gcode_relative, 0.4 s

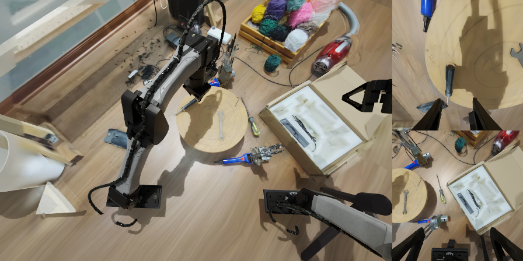R 278 -351 438, 49 1 -87, 2 -100 0, 93. L 408 80 211, -3 5 -100, -66 -75 -2, 45. Camera 77 57 762, 31 3 -95, 3 -100 -2

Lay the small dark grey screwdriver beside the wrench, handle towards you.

T2 G91 G1 X3.8 Y7.1 Z-7.8 A0.0 B-0.1 C-1.2 S45.7
